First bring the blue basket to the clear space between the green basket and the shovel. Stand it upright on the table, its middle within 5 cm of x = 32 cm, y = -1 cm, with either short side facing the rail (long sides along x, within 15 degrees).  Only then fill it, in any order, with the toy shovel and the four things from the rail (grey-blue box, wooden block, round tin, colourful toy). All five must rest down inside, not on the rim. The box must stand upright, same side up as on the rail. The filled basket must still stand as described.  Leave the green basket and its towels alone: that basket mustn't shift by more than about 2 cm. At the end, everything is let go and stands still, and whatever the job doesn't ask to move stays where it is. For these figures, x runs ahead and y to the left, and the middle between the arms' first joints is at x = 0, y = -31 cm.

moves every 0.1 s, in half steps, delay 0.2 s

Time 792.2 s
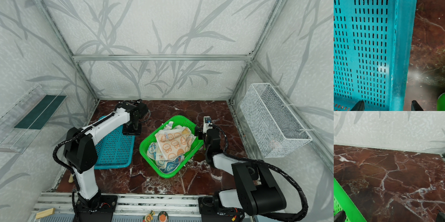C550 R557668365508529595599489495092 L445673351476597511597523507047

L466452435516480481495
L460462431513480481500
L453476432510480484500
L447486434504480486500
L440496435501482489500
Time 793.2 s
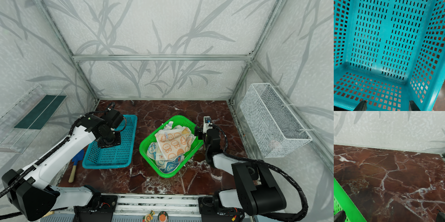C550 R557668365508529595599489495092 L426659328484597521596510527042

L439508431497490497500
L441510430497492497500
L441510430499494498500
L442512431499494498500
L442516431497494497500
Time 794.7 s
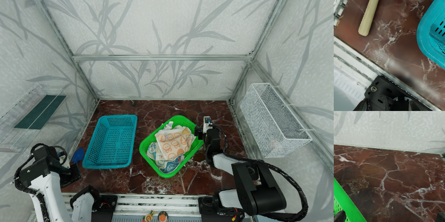C550 R557668365508529595599489495092 L387668288481598511583510555042

L425548545534544513500
L422548560539546512500
L419546571541546515500
L423540583543544516500
L428534589543540516500
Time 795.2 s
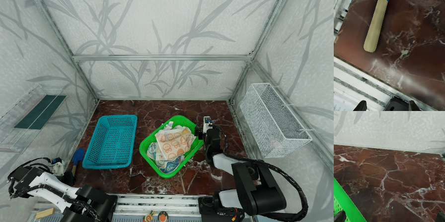C550 R557668365508529595599489495092 L376679289486596524589502545042

L444516573535528517500
L451510570533524517500
L462506566529520515500
L469506565526520512500
L475506557523516509500
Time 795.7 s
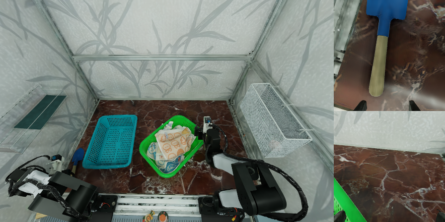C550 R557668365508529595599489495092 L366687299490592539596498529042

L477500551521512509500
L481498545518510509500
L484496543518510509500
L482492541518508509500
L481492540516506507500
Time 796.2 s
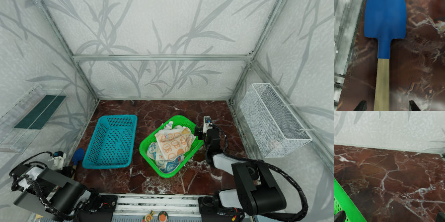C550 R557668365508529595599489495092 L363690305493590543598498521042

L483492538516506507500
L483488538518506506500
L483484533516504507500
L483482530516502507500
L486480527516502507500
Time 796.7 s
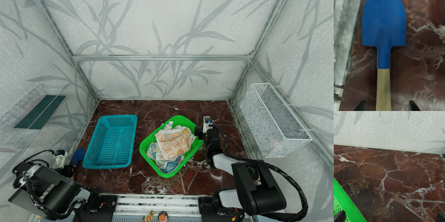C550 R557668365508529595599489495092 L362692308494589544598498518042

L486480527515502506500
L488480526515502506500
L488482526515502506500
L491484521514500504500
L493488514510500502500
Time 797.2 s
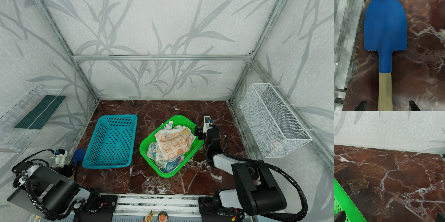C550 R557668365508529595599489495092 L361691309493588546599499517042

L496492508507500502500
L498494504
hold
hold
hold
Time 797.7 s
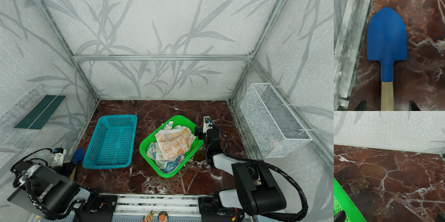C550 R557668365508529595599489495092 L360690312493586551599499516042

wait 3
L500504497
L500504497
L502504499
L502504499
L498518507
L494534515
L494548518
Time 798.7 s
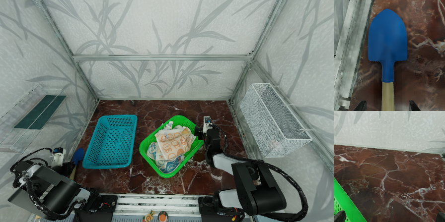C550 R557668365508529595599489495092 L360689312492585552599499517042

L497556515
L498548510497496500500
L494540508496494501500
L494534505497494503500
L494532502496496501500
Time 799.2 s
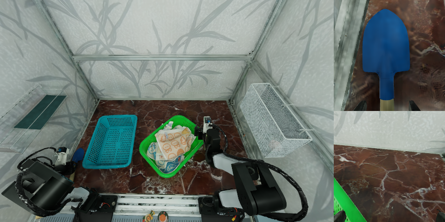C550 R557668365508529595599489495092 L360695316493585552599499515042

L497528497494496500500
L499526496494496500500
L502528496494496500500
L503530497496496498500
L505532496495498497500
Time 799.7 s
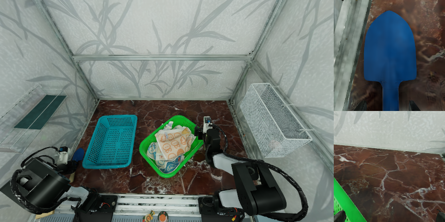C550 R557668365508529595599489495092 L358698318491585553599500516042

L503526495495498497500
L504522492496498498500
L504518492494498500460
L505518490494498500460
L507518489495496497479
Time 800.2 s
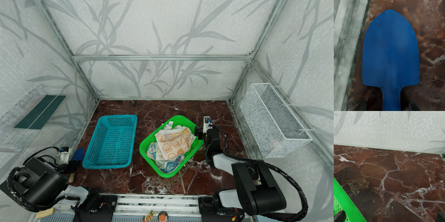C550 R557668365508529595599489495092 L358700319492585553599500516032

L508518491495496497483
L508518491495498497483
L509518489495498497483
L509518489495500497490
L509518489495500497490
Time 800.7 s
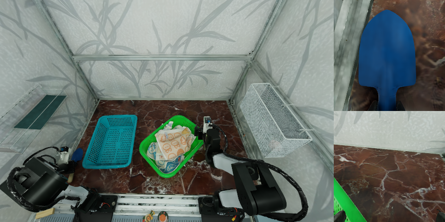C550 R557668365508529595599489495092 L357700319491584553599500517017

L509518489495500497490
L509518489495500497490
L509516489495500497490
L509516489495500497490
L509516489495500497490
L509516489495498497490
L509516489495498497490
L511518488495500497490
L509516489495500497490
L511516488495500497490
L511518488493500495490
L511498488495500497490
L510480487
L513454478501500502490
L515428471510500505490
L513410468520500514490
L520408468527502517490
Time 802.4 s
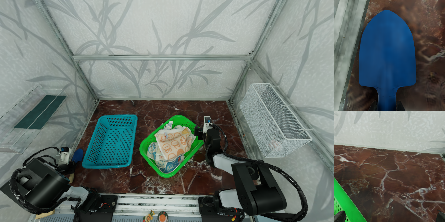C550 R557668365508529595599489495092 L359698317490585552598500518017

L536414475528508518490
L544418481528510518490
L550416494527512519490
L551414504525512518490
L557416515520514514490
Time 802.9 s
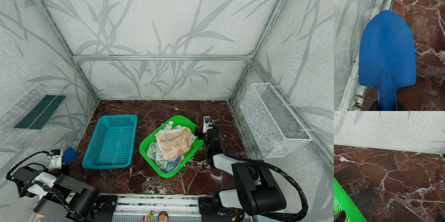C550 R557668365508529595599489495092 L360680310475574563597514522017

L559420521517514511490
L561420529513516510490
L561416538512518511490
L559418545508520509490
L556428545502518509490
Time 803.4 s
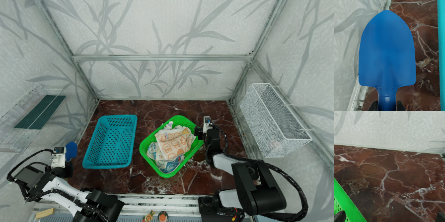C550 R557668365508529595599489495092 L371668312473564572596523515017

L553440547497516505490
L548446548494514505490
L543454550491512505490
L536462556488510502490
L533474558488510502490
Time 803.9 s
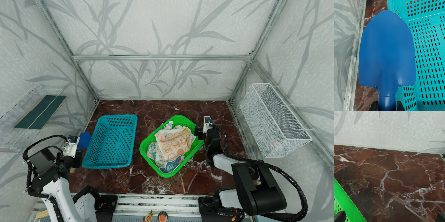C550 R557668365508529595599489495092 L386660323488566574597525493017

L533478561488510502490
L534482563491510502490
L534482568494512502490
L534488571497512500490
L533492574502514499490
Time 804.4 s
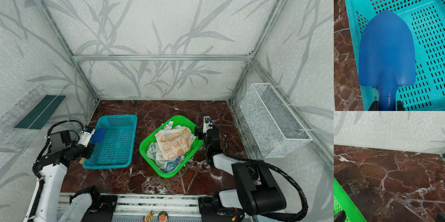C550 R557668365508529595599489495092 L398664333502579561595518474017

L535498575503514497490
L538496576506516495490
L540498579508516494490
L540502579508518491490
L544508578507520489490
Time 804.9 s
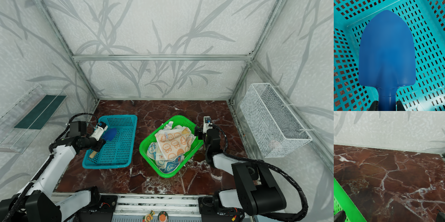C550 R557668365508529595599489495092 L407674341512587548591509460017

L546512576508520488490
L545518572509520489490
L541522567512518490490
L528502558515514493490
L521502553516510494490
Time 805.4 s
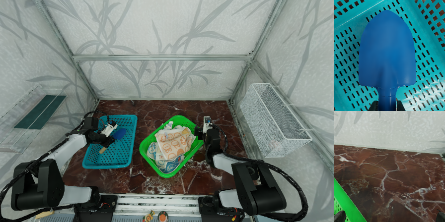C550 R557668365508529595599489495092 L415685350522589539587500451017

L516504547516510494490
L516512544515508496490
L513506534512508495490
L512504527512506495490
L510504521510506497490
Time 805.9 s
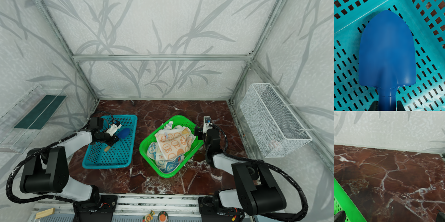C550 R557668365508529595599489495092 L417692355526588539585498447017

L509510516509506498490
L510510515509506498490
L510504515509506498490
L509502516509506498490
L507502518509504498490
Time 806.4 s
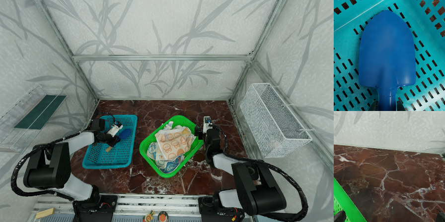C550 R557668365508529595599489495092 L418696356527588540585498447017

L506506516509504498490
L506502513506504498490
L506496513506504498490
L505494509504504499490
L505494506
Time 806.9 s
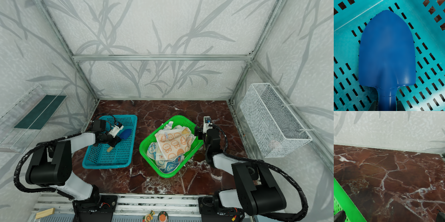C550 R557668365508529595599489495092 L418698357527587541584499446017

L505494506
L505494506504504499517
L505494506504504499517
L505494506503504497515
L504496505
L503496503
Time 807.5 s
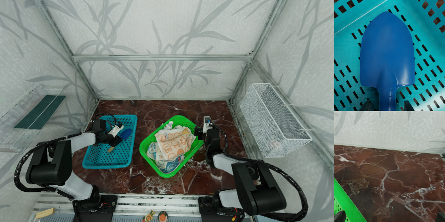C550 R557668365508529595599489495092 L419698358528587542584500445033

L500498503
L498498504
L498498504
L498496504
L498496504
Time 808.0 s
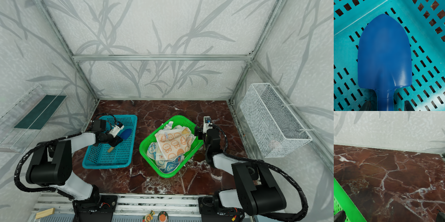C550 R557668365508529595599489495092 L419698358529586542583499444033

L498496504
L500496503
hold
hold
hold
hold
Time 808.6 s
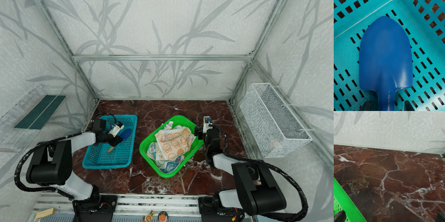C550 R557668365508529595599489495092 L419698358529586542583499444033

hold
L499480498
L499462498
L495434494500494500500
L493412488501490502500
L483408470500480500500
L471416456497470500500
L460438437492460499500
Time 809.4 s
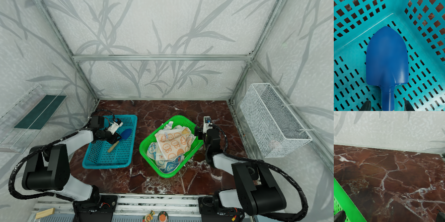C550 R557668365508529595599489495092 L419688359529585543583500445033

L451448429490452501500
L446460423489446499500
L443470414489442499500
L441484408487438498506
L441490406487438498505
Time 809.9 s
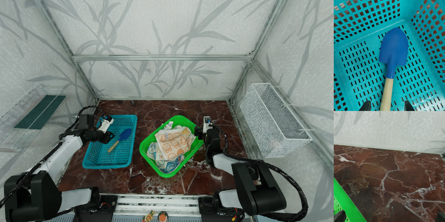C550 R557668365508529595599489495092 L414672350520584551593500464033

L440492407487438498508
L438492408487438498505
L438494408489438499508
L440496407489438499505
L440500407489438499507
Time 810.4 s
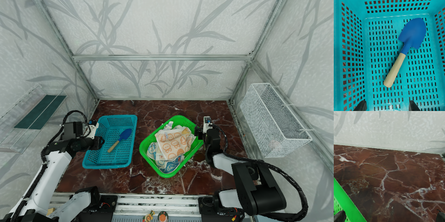C550 R557668365508529595599489495092 L404664336505584555600497496043

L439504405489438499505
L437508407489438499500
L437510407490438501500
L438514408490438501500
L438520408490440501500
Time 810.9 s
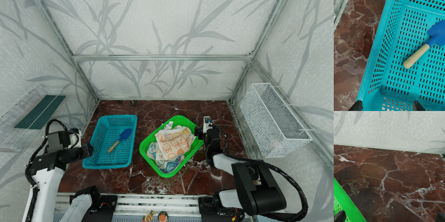C550 R557668365508529595599489495092 L394659321487584553595495531051

L441528411490440501500
L444532411490440501500
L449538415493442501500
L449542418493442501500
L451546421494444502500
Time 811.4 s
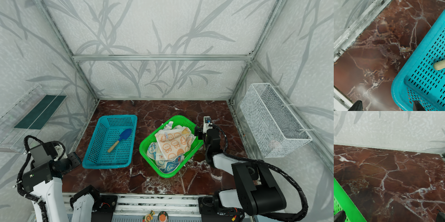C550 R557668365508529595599489495092 L382659306468584544576496564051

L454548424493446504500
L453550425493446504500
L448548429495446507500
L444548430495446510500
L444546430495448512500
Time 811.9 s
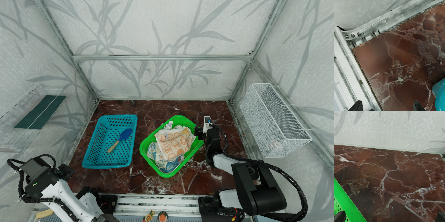C550 R557668365508529595599489495092 L374667291456586527547496588051

L441546430495448512500
L439544428496446514500
L439544428495446512500
L442546428496448511500
L455532446496460511500
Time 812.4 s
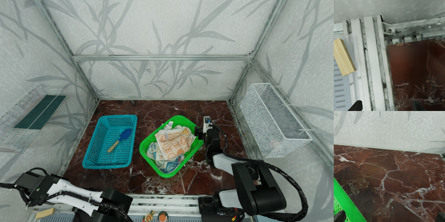C550 R557668365508529595599489495092 L365677278449585509515498599051

L459528448496464511500
L461522454495466512500
L465528449495464510500
L473526455495468507500
L475520458495472510500
